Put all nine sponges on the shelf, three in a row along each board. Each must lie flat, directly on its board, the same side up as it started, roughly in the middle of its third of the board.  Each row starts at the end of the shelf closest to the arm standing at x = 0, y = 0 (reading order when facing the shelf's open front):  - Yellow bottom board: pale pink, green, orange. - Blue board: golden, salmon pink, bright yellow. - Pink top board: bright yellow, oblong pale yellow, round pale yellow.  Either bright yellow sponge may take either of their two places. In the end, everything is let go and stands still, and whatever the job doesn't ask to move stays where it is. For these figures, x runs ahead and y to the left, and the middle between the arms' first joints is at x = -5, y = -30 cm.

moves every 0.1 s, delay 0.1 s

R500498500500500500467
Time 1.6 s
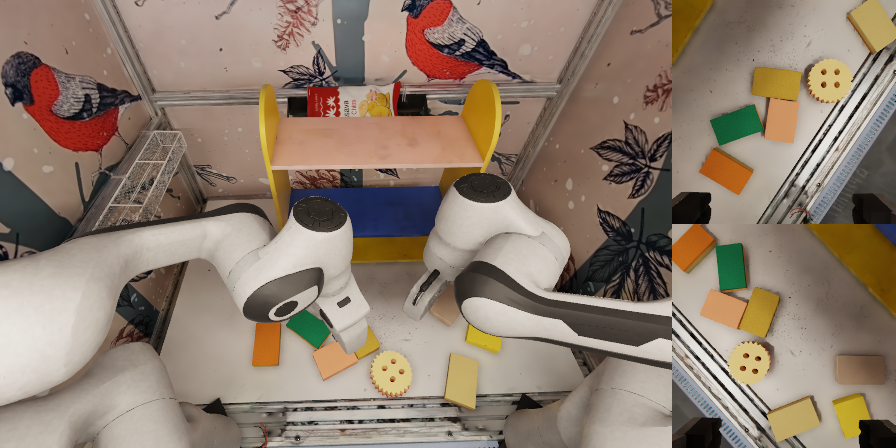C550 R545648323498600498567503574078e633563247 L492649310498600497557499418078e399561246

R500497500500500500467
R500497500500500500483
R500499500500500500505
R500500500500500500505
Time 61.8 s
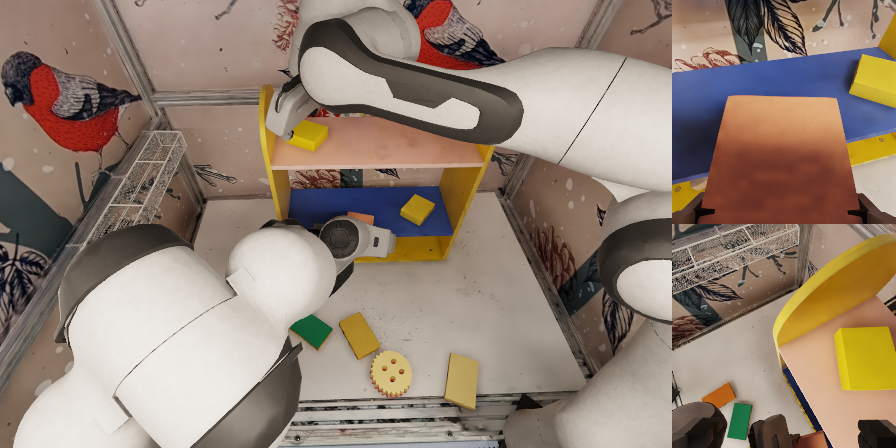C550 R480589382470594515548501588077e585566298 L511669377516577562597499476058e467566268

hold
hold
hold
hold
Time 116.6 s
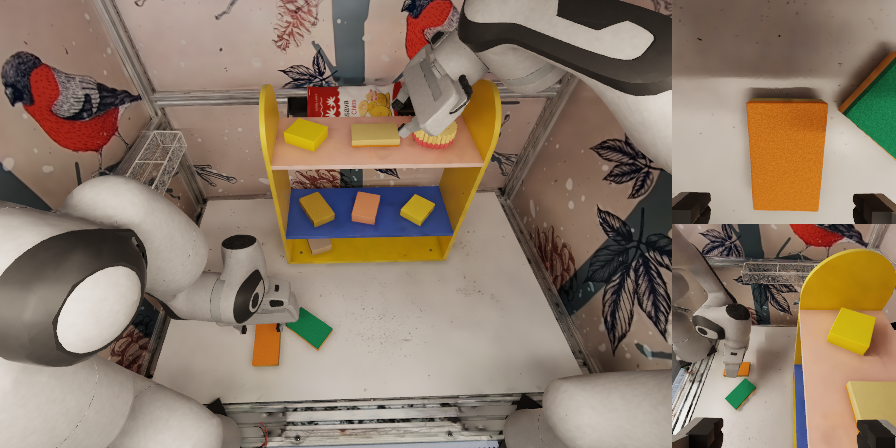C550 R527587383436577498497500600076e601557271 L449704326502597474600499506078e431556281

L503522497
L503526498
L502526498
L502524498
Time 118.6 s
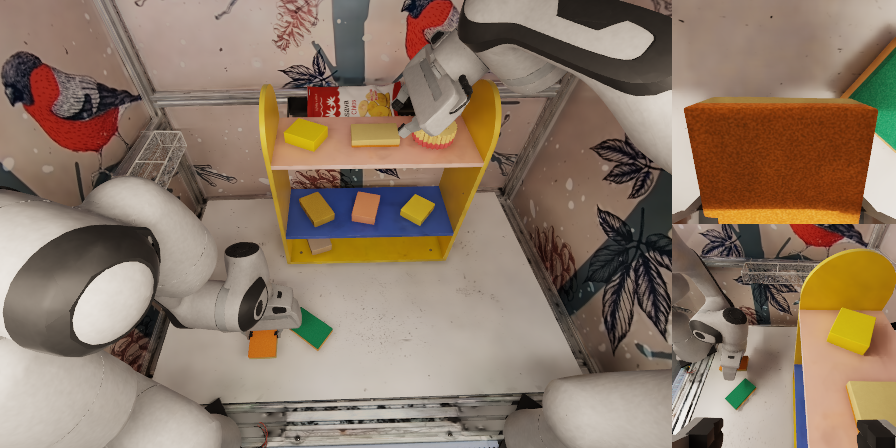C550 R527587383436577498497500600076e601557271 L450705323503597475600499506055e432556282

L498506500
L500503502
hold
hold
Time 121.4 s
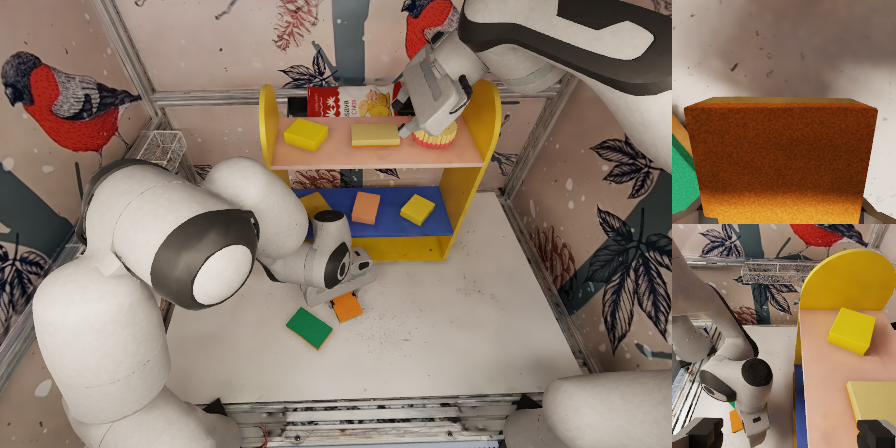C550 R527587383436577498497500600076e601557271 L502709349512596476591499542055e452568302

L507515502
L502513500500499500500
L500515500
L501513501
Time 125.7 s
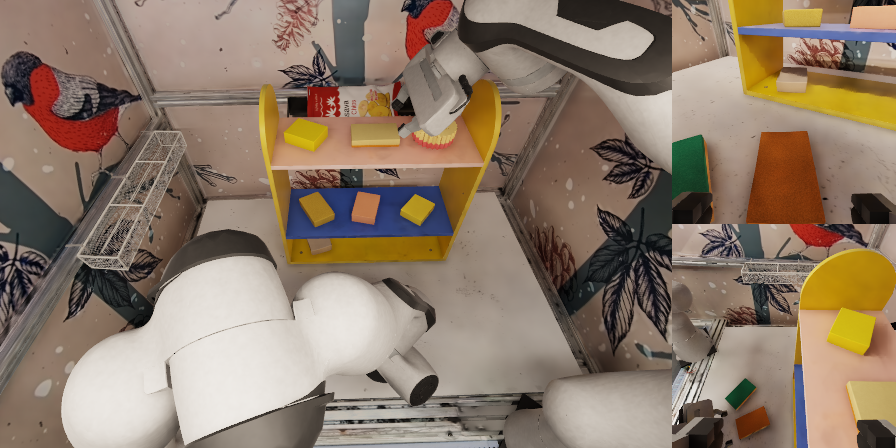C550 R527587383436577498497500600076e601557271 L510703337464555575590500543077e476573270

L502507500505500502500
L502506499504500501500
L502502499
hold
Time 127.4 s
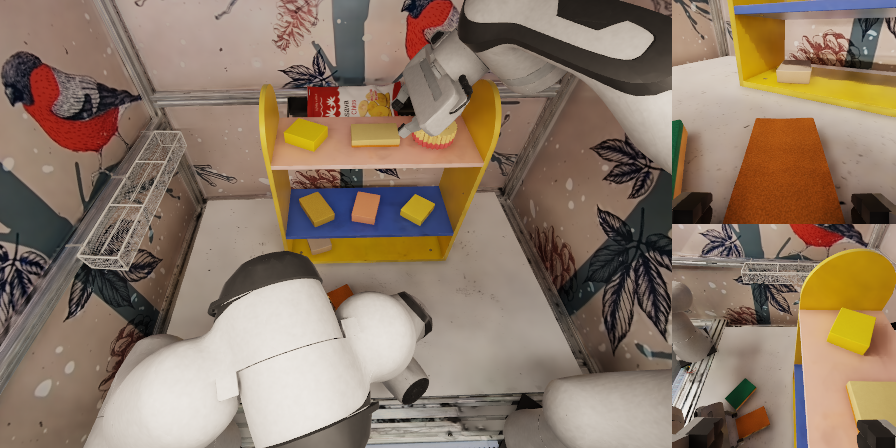C550 R527587383436577498497500600076e601557271 L508716343461550578589500545077e487583271

L499509506500500500495
L499505503500500500495
L501502501499500500495
L500502501499501500495
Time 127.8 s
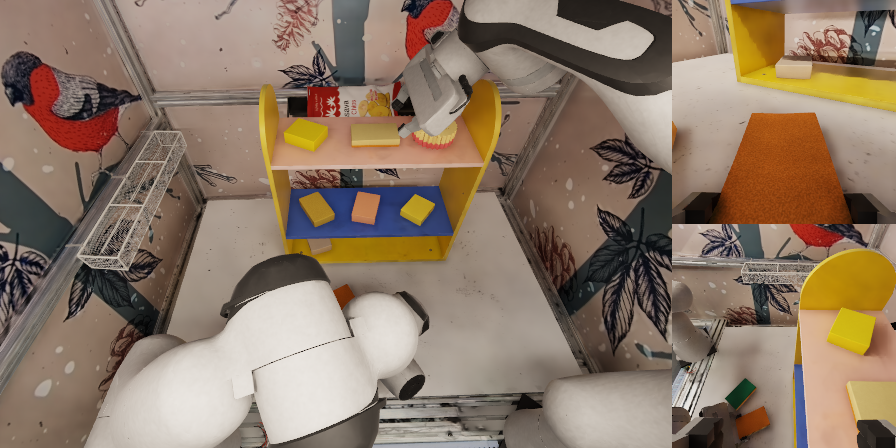C550 R527587383436577498497500600076e601557271 L507718345461550578589500545068e489586272

L500502501500500500495
L499502501500500500495
L500497500500500500495
L500492500500500500495
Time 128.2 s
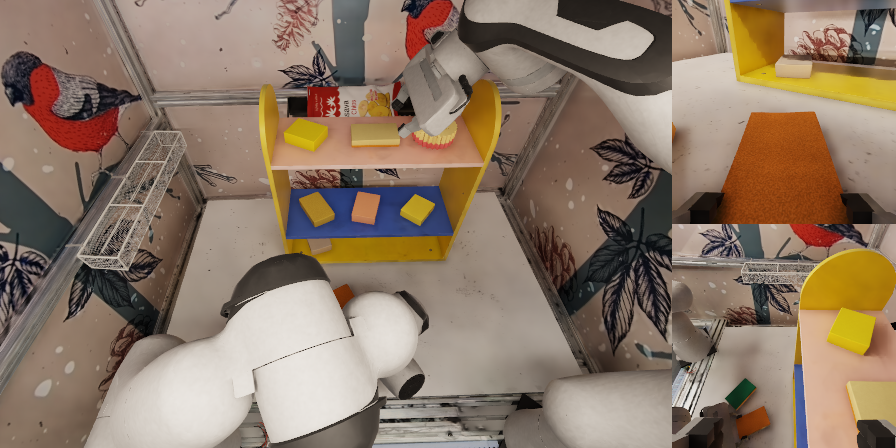C550 R527587383436577498497500600076e601557271 L507719345461550578589500545059e489585272

L500481500500500500495
L499475500499500500495
L499467499499501500495
L498463499500500500495
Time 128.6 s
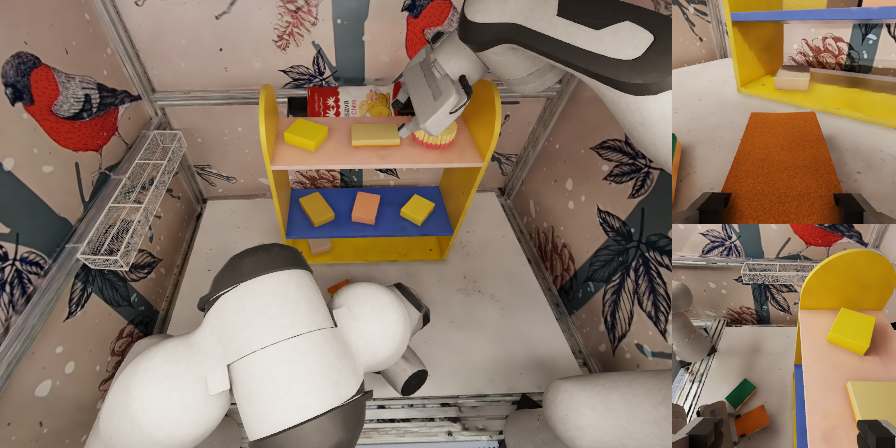C550 R527587383436577498497500600076e601557271 L507710345461550577589500545054e484580272

L498477499500500500495
L499494499500500501508
L498505500
L501503499
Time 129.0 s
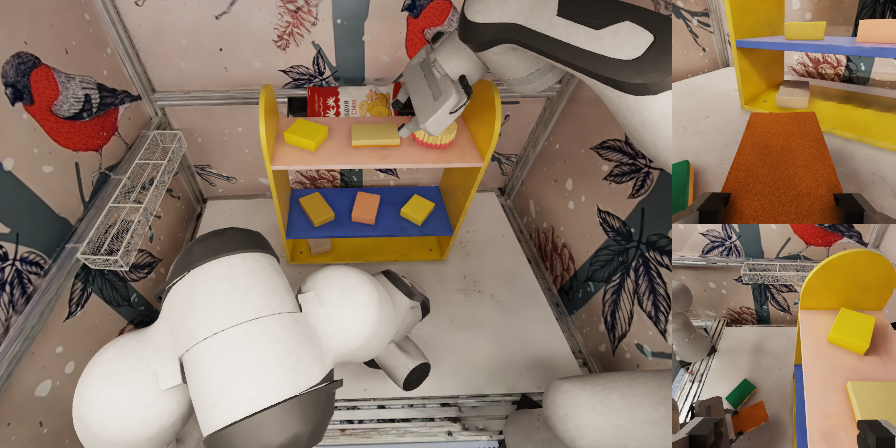C550 R527587383436577498497500600076e601557271 L507702345461550577589500545055e477574272

hold
hold
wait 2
L505501505500503500500
L510501509500505500500
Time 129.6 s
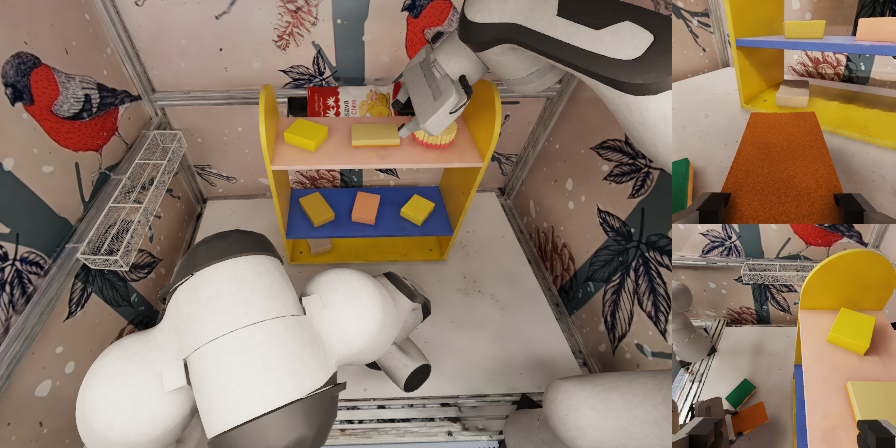C550 R527587383436577498497500600076e601557271 L507703345461550578590500544055e478574272

L519501519500510499500
L525501524500513500500
L521501521500511499500
L521502520500510500500
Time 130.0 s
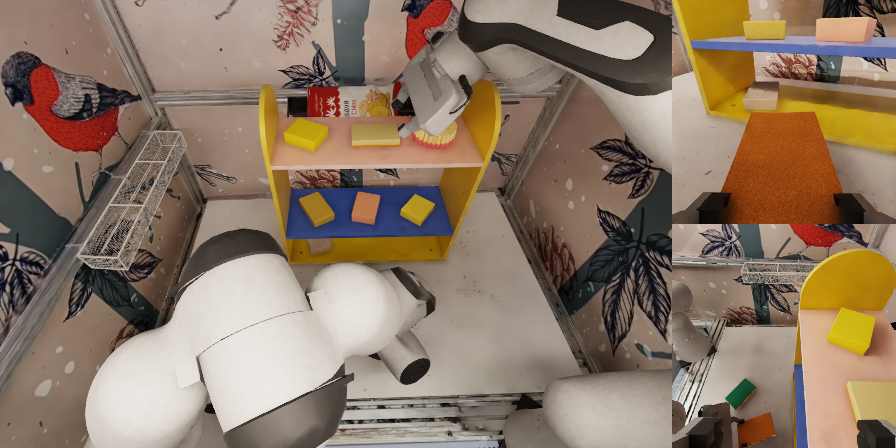C550 R527587383436577498497500600076e601557271 L515703352473550582595500531055e480576274

L524502522500512500500
L524502523500512499500
L523502523500512499500
L525501523500513500500
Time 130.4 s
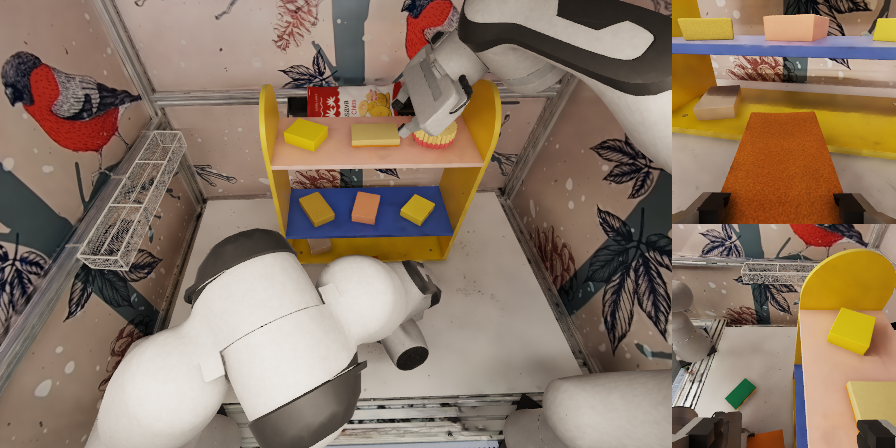C550 R527587383436577498497500600076e601557271 L524703361486550586599500516055e483580277

L525502522500512500500
L523503523499511500500
L524503524500512499500
L524502524500511499500
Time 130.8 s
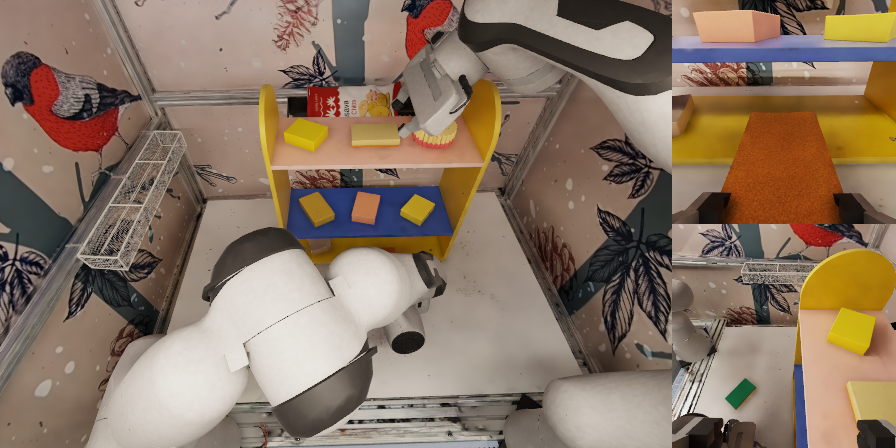C550 R527587383436577498497500600076e601557271 L534703370501550587600500498055e486584281

L522505525500511500500
L524505525500511500500
L522505524500510499500
L520508525499509499500
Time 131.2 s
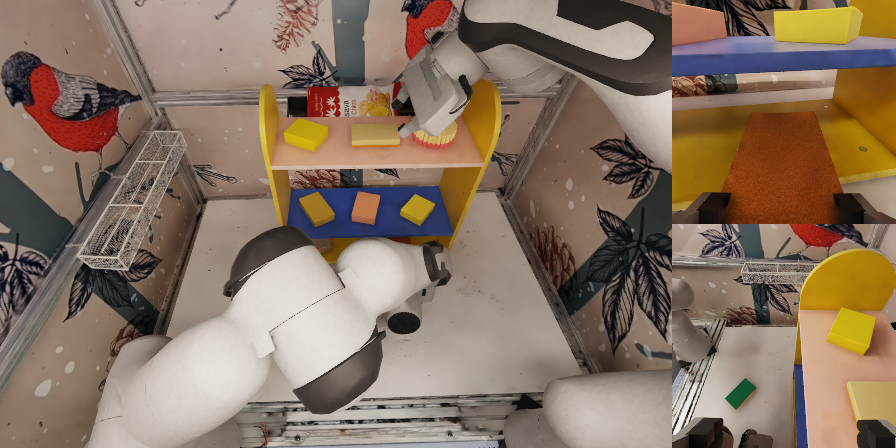C550 R527587383436577498497500600076e601557271 L544704380515550586599500483055e489590287

L520509527499508500500
L518508525499507500500
L514511525500504500500
L512512526500503500500
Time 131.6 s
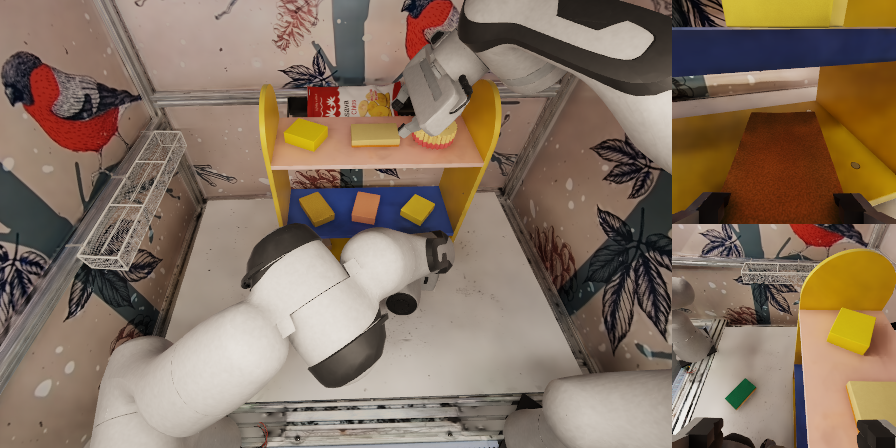C550 R527587383436577498497500600076e601557271 L551707391523550584596500473055e491598295

L510512522
L508511521
L507508518500502500500
L507509517
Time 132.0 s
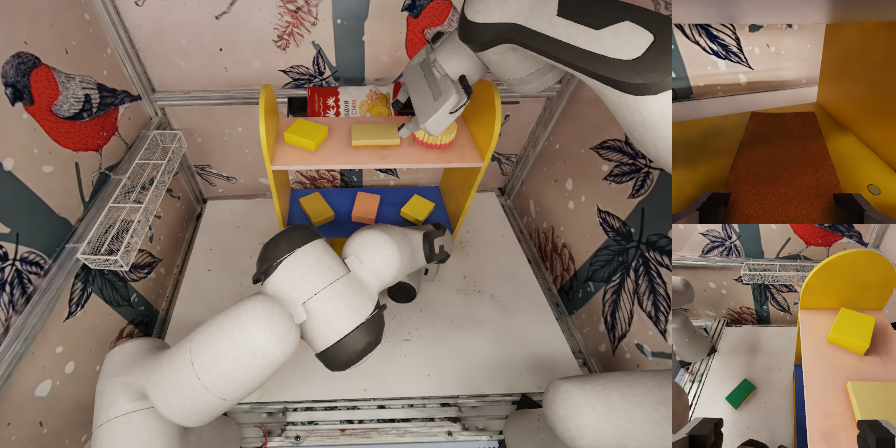C550 R527587383436577498497500600076e601557271 L554711400525550583596500472055e492606301

L503507510
L504503507
L505502507
L504505510
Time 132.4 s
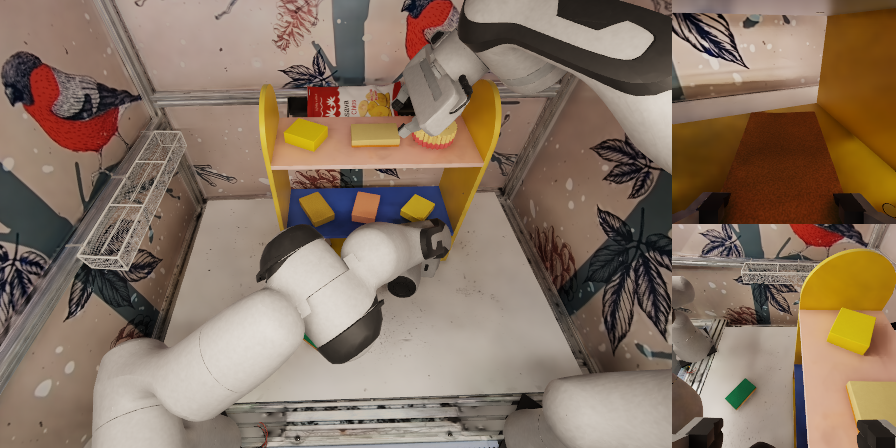C550 R527587383436577498497500600076e601557271 L556713404526549583596500471055e492611304

L502506509
L502503505
L503503504499500500524
L502505505499500500524
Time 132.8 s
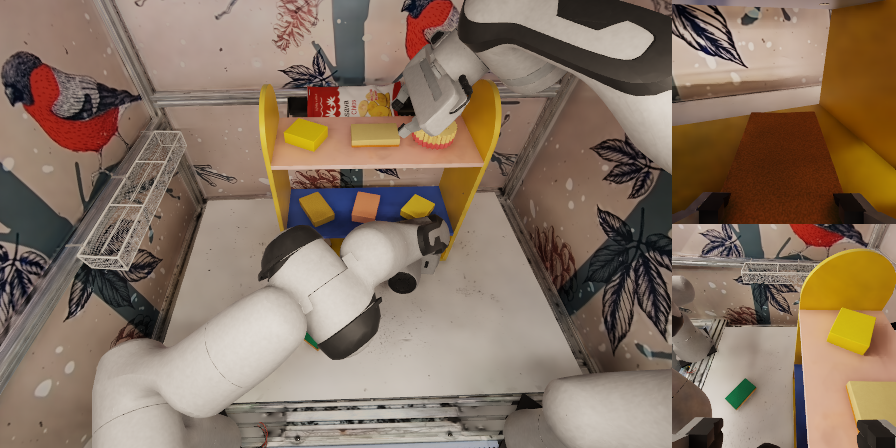C550 R527587383436577498497500600076e601557271 L556714407526550583596500471060e491614307

L502507506500501500514
L501504503
L502501500
hold
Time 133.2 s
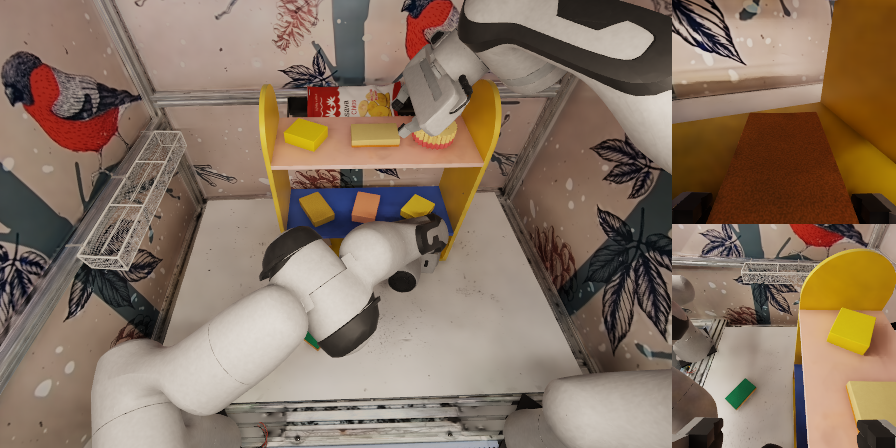C550 R527587383436577498497500600076e601557271 L557716409526550583596500470076e491616308

hold
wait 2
L498499496
L497498492
L494492482
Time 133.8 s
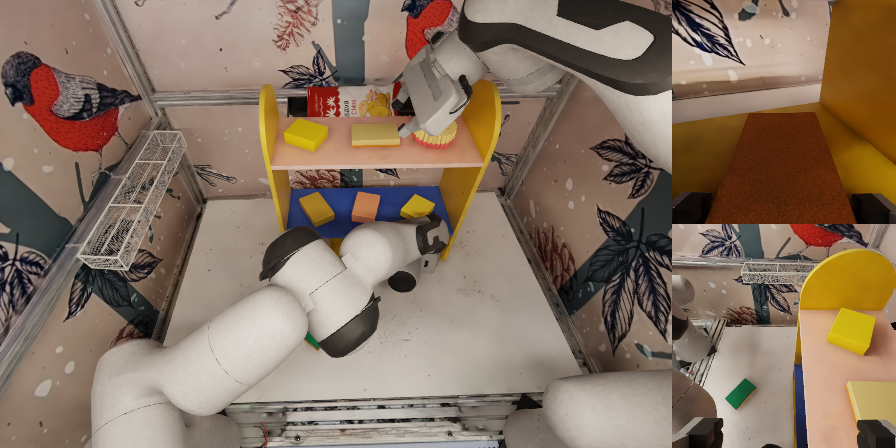C550 R527587383436577498497500600076e601557271 L557716408526550583595500470076e491614307

L492488474
L488481464
L486477460
L484472458
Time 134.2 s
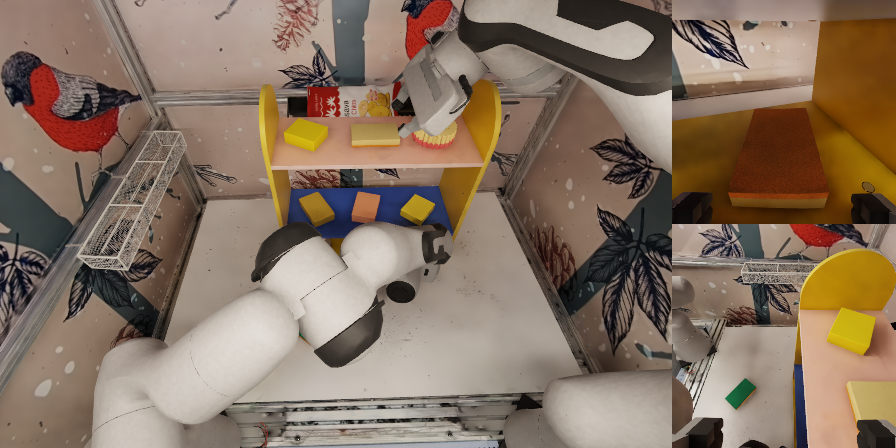C550 R527587383436577498497500600076e601557271 L554710397527550582595499470076e491604301

L484471459
L489483476
L495495493
L499504505
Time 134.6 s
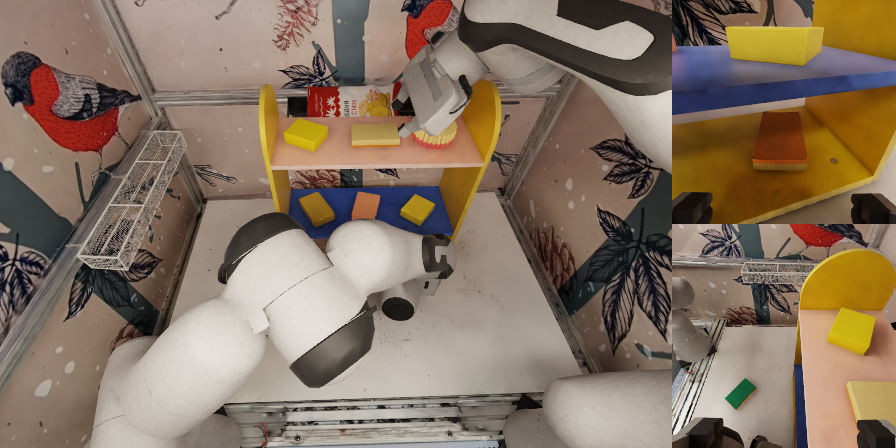C550 R527587383436577498497500600076e601557271 L550701383527550583595499470076e486589292

L500503503
hold
hold
hold
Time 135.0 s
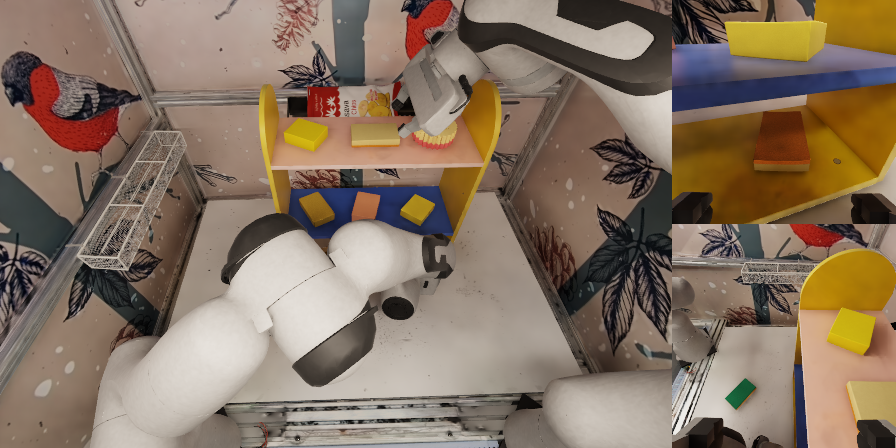C550 R527587383436577498497500600076e601557271 L550701384526550583595500470076e487590292

hold
L499501499499498500500e499499500
L497503496498495497500e498498501
L493506491498490494500e496496502
L488509486498485492500e493493504
L483511480497480491500e491491504
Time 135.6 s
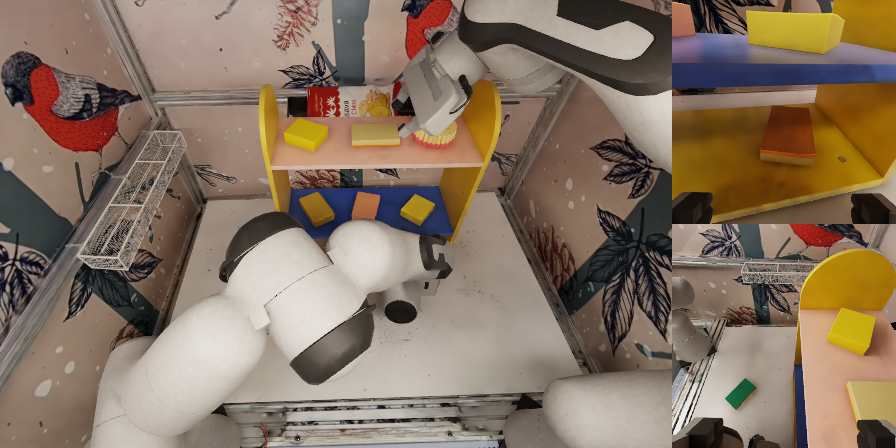C550 R527587383436577498497500600076e601557271 L548703382521550584598492480076e486589293

L478511476496476491500e490490505
L471511471496474493500e488489504
L464511464496472496500e487488504
L457509458496471498500e486487503
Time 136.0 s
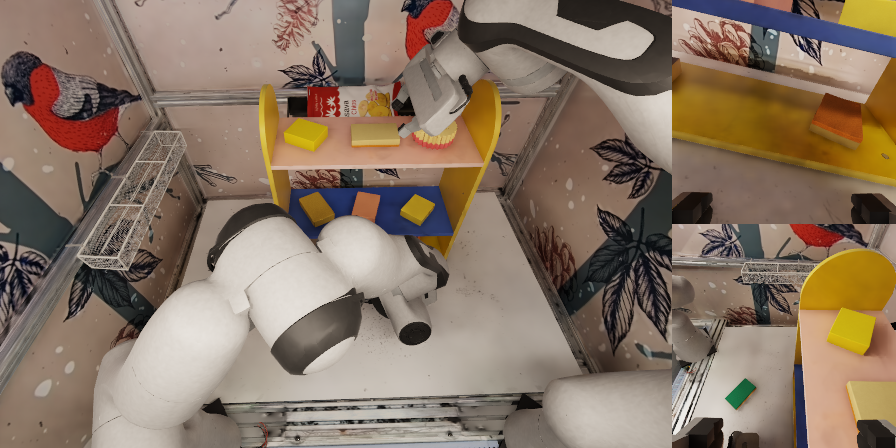C550 R527587383436577498497500600076e601557271 L537709371497554584597480516076e482585294

L452505453496471501500e486486501
L449502449496473504500e485486500
L448498446496474507500e486486500
L448494446497477509500e486487499
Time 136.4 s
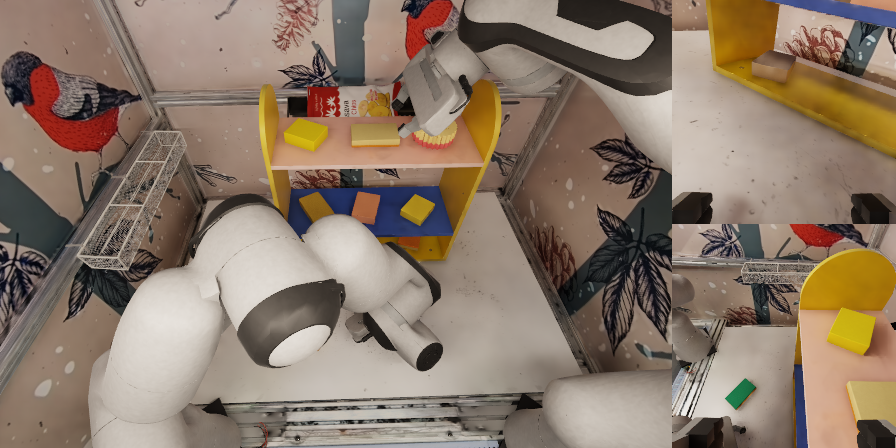C550 R527587383436577498497500600076e601557271 L517711351463557573582484555076e477580295

L451491449498480509500e487488498
L456489454498483509500e488489498
L464489462498486508500e490492498
L474490472499490507500e493494499
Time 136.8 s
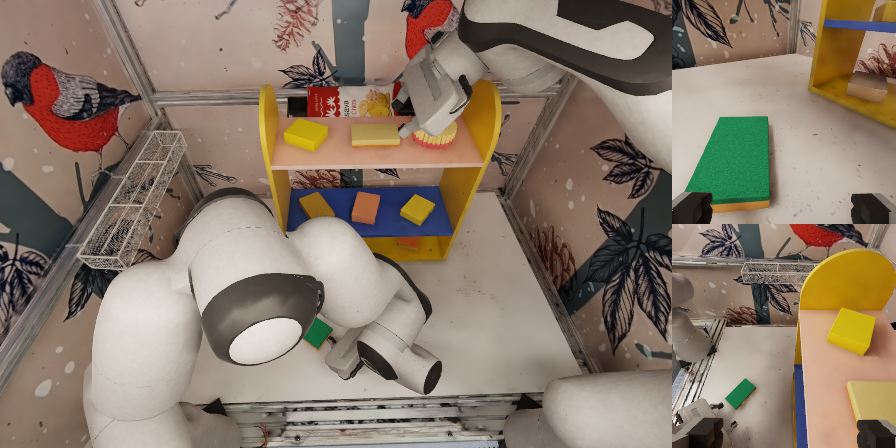C550 R527587383436577498497500600076e601557271 L497708330437553557565496576076e472576294

L485494484499495504500e496496499
L494498493e498498500
hold
hold
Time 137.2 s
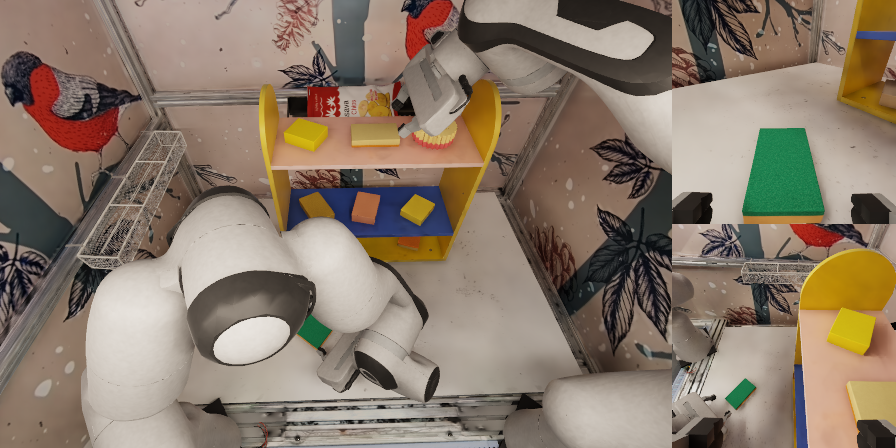C550 R527587383436577498497500600076e601557271 L492706324431550552560500580076e470574293

hold
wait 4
L497504502
L495509505
L491516510500499500500
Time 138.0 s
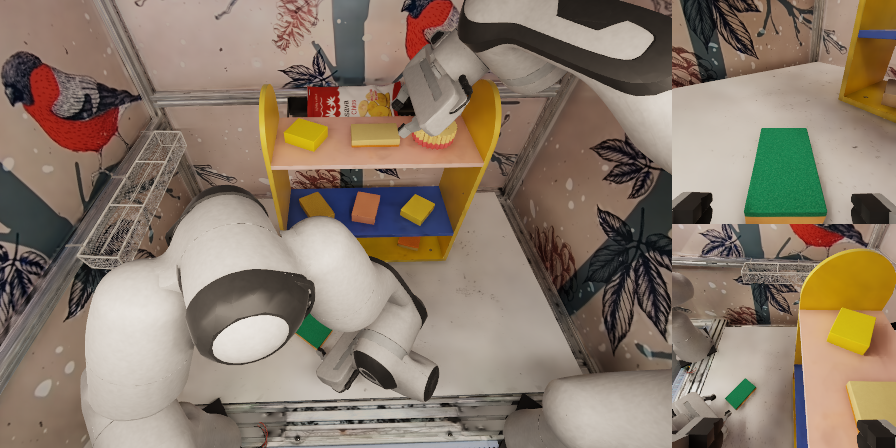C550 R527587383436577498497500600076e601557271 L491706324431550552560500580077e470575294

L489521512
L489521511
L490518509
L492515508
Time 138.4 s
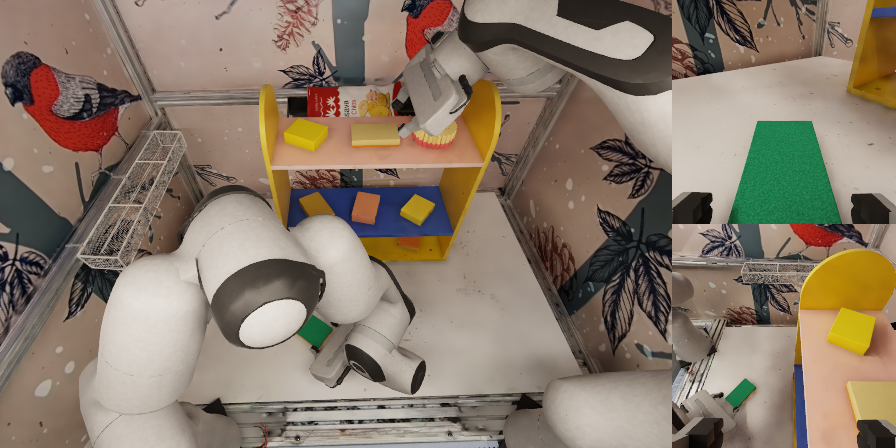C550 R527587383436577498497500600076e601557271 L486714328430550550559501581077e472578298

L493513508
L496509505501500500495
L499505503501500500495
L501502501501500500495
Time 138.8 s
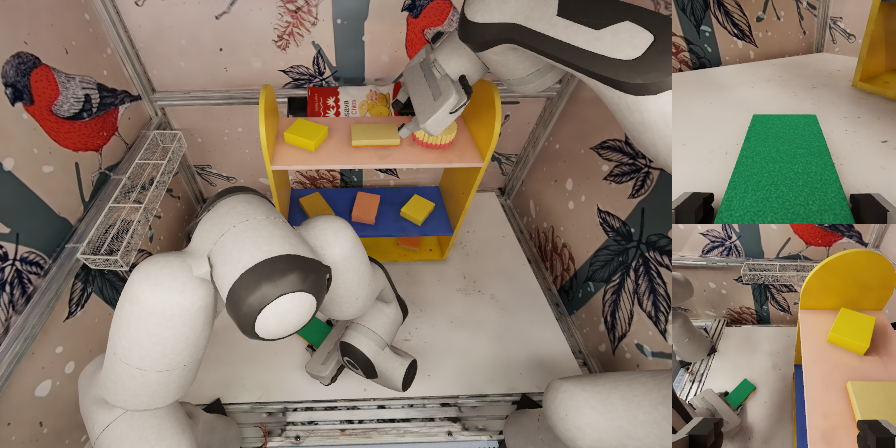C550 R527587383436577498497500600076e601557271 L483718330430550550558500581071e473581301

L500502502501500500495
L500502502500500500495
L500502502500501500495
L500497501500501500495
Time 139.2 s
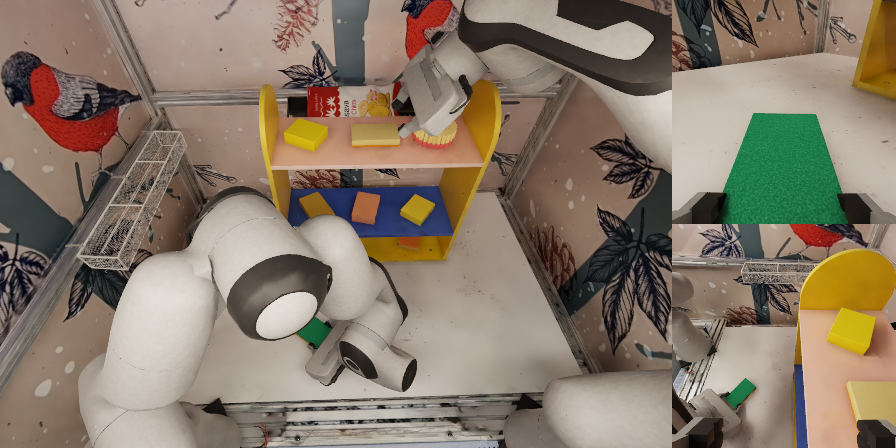C550 R527587383436577498497500600076e601557271 L483718330430550550558500581061e473581301

L500492501501500500495
L500481501500500500495
L500474500500500501495
L499466500500500500495
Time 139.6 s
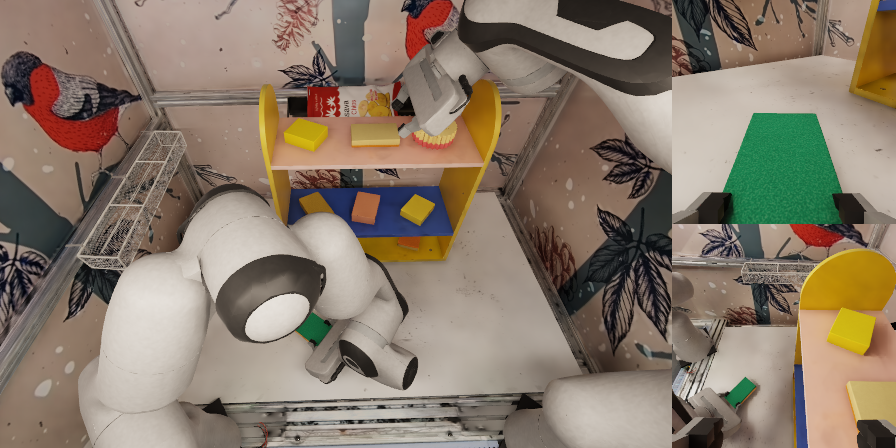C550 R527587383436577498497500600076e601557271 L483713331430550551559500581055e471578299

L499463499500500500508
L499477500
L499493500
L499506499
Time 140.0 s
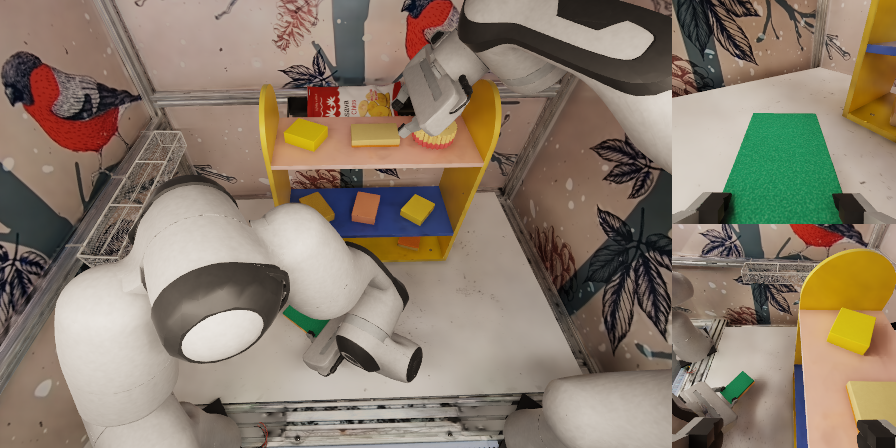C550 R527587383436577498497500600076e601557271 L483701331430551551559500581055e464569292

L501503500
L502499502
hold
hold
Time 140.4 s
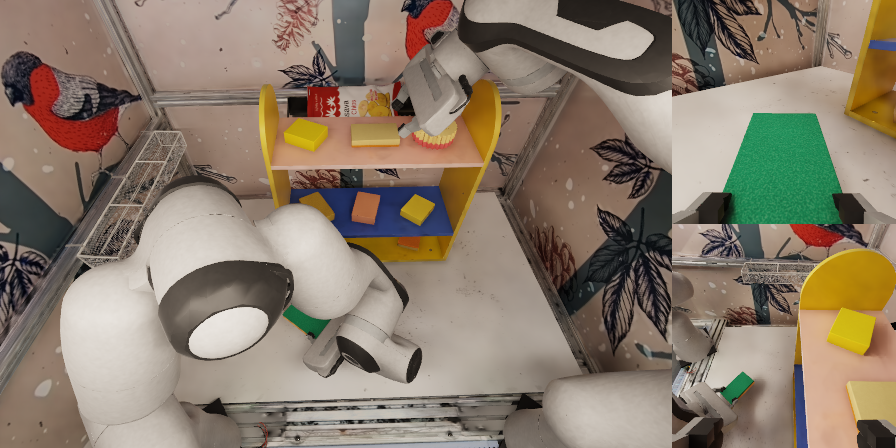C550 R527587383436577498497500600076e601557271 L483702331430550551559500581055e464570293

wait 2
L504501505500503500500
L507501510500505500500
L515501520500509500500
L520501527500513500500
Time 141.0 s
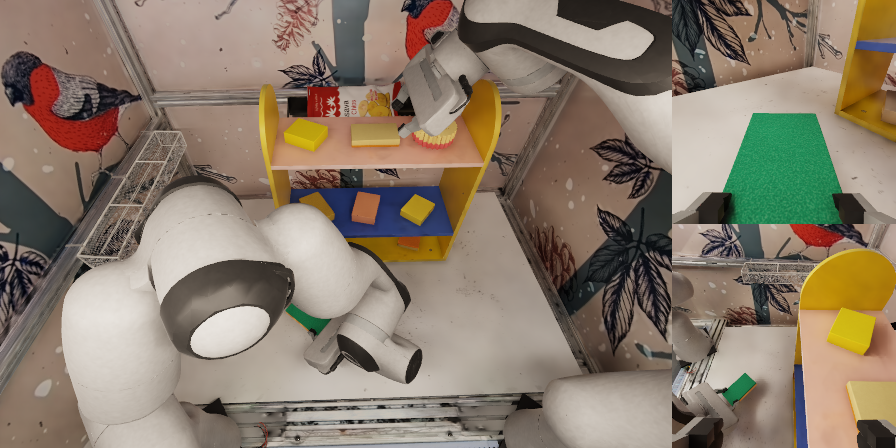C550 R527587383436577498497500600076e601557271 L485702334433550555563500577055e465570293

L516502520500510500500
L514502519500510500500
L519501525500513500500
L517501524500511499500
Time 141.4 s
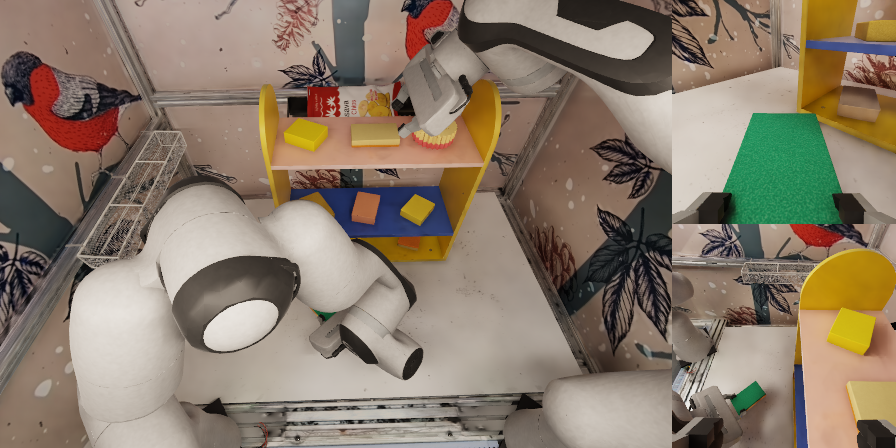C550 R527587383436577498497500600076e601557271 L493702343443550566576500565055e465572295

L515502523499510500500
L519502525500513500500
L518501522500511499500
L515502522500510500500
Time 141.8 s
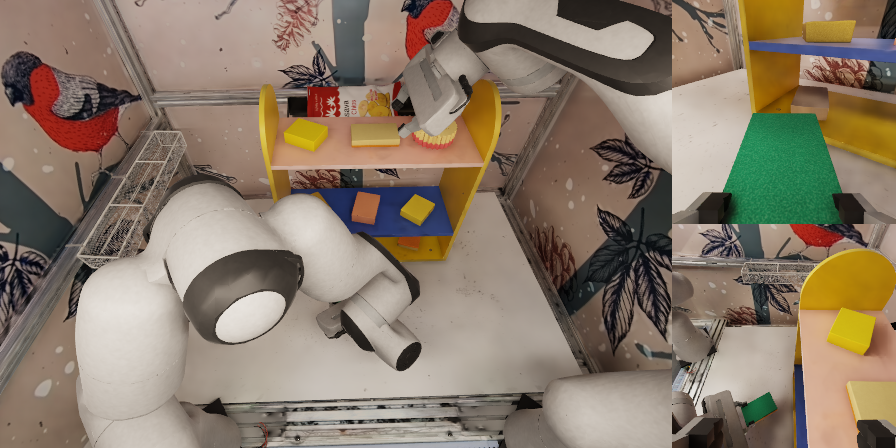C550 R527587383436577498497500600076e601557271 L500702353456550575586500551055e466573297

L518502525500513500500
L518502524500511499500
L515503525499510499500
L518502527500513500500
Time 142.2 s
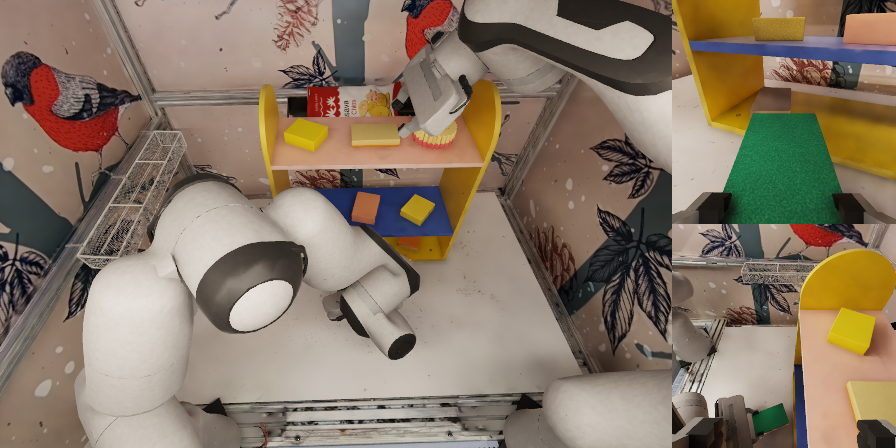C550 R527587383436577498497500600076e601557271 L507703363469550581593500536055e466575301

L518502525500512500500
L515505526499510500500
L517504528499511500500
L516504528500511499500
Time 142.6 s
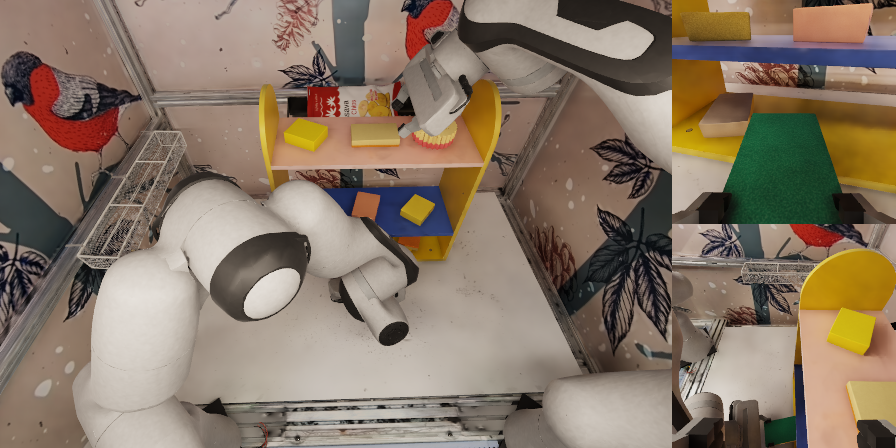C550 R527587383436577498497500600076e601557271 L514704374483550585598500520055e466578305

L513507528500509499500
L513508529500509500500
L512507528500507500500
L506510529499504500500
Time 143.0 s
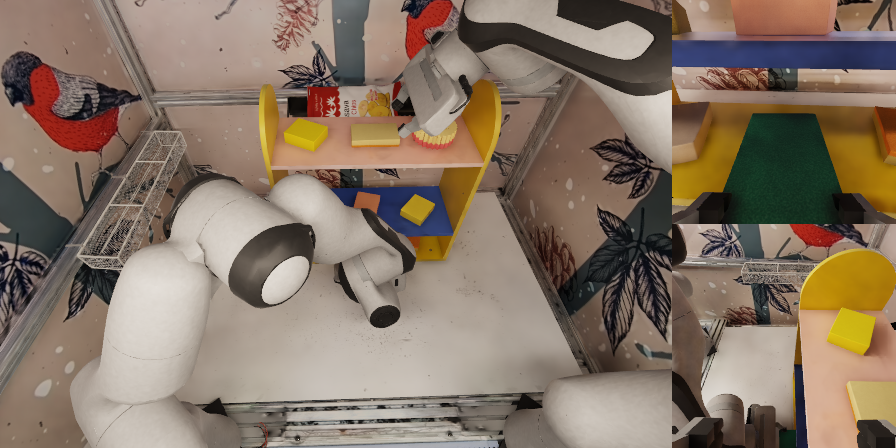C550 R527587383436577498497500600076e601557271 L519706386495550587600500506055e467583310

L504513529499503500500
L503512524
L502510522
L502506518
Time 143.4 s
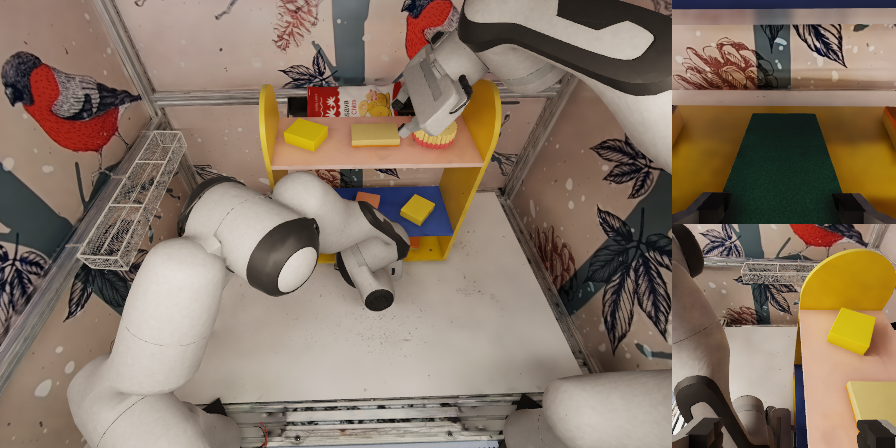C550 R527587383436577498497500600076e601557271 L520711397498550586600500503055e467589316

L502507519500501499500
L500506512
L501504509
L502502508
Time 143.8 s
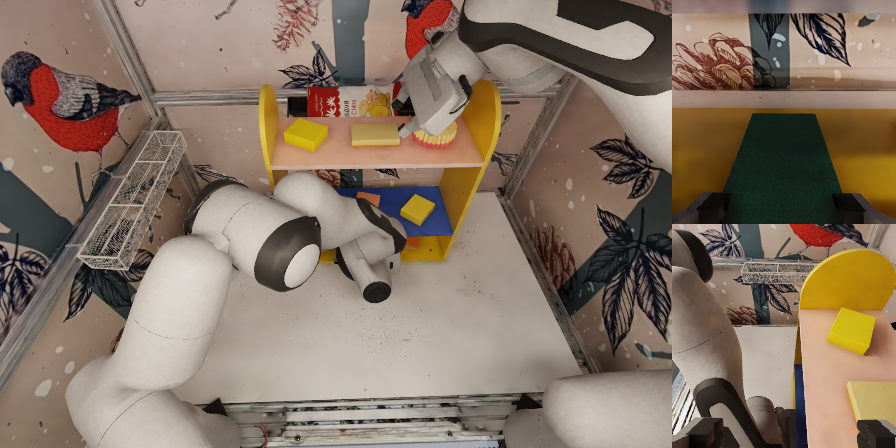C550 R527587383436577498497500600076e601557271 L520713403498550586600500502055e467593319

L501504510
L500504509
L501502506
L501502505500501500524
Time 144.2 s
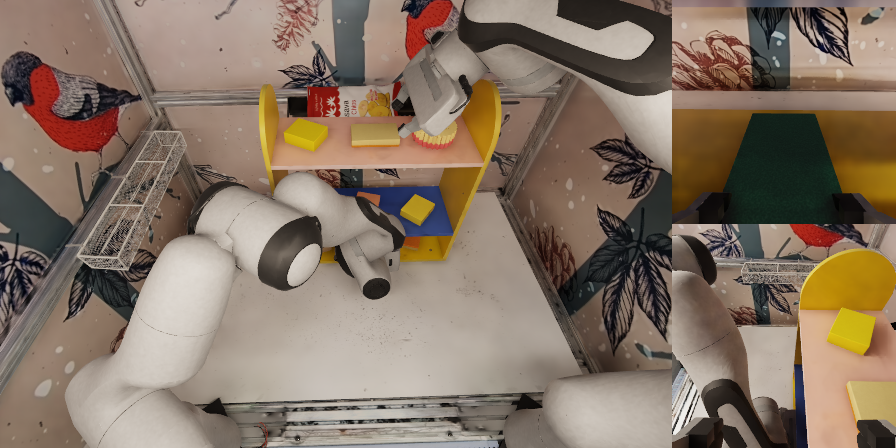C550 R527587383436577498497500600076e601557271 L520714406499550587600500502055e468595321

L501504506500501500524
L500506507500500500514
L501504505
hold
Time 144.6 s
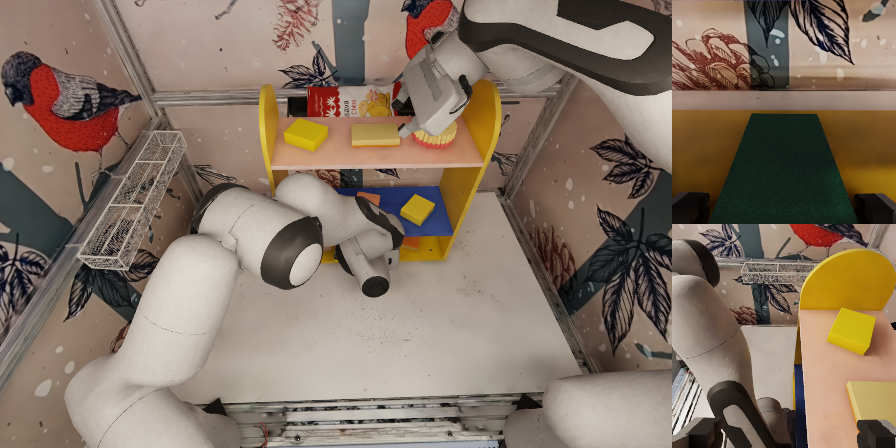C550 R527587383436577498497500600076e601557271 L520716408499550587600500501078e468596322

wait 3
L500498496
L500497492
L500492482
L500489476
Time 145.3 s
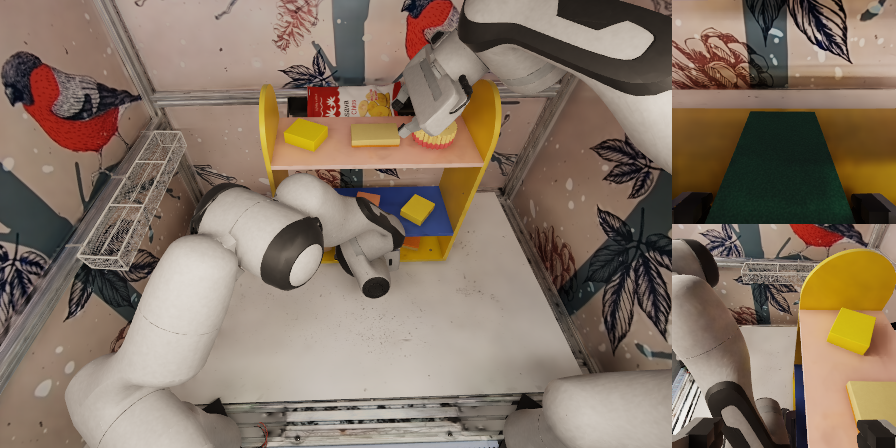C550 R527587383436577498497500600076e601557271 L521715406499550586600500501076e468595321

L499485469
L498483468
L498486477
L498483474
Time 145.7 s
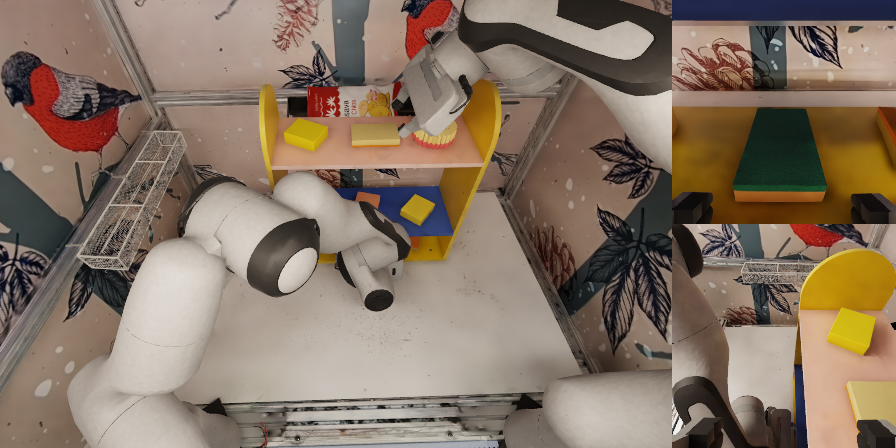C550 R527587383436577498497500600076e601557271 L521709395499550587600500501076e467587315

L498479467
L498473457
L499471457
L498475460
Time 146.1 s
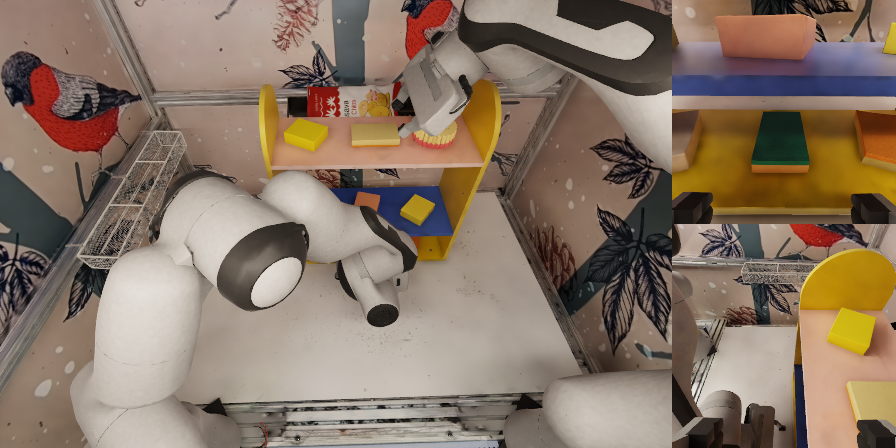C550 R527587383436577498497500600076e601557271 L521700380500550587600500501076e464578306

L498475461
L498485476
L497495493
L497504504
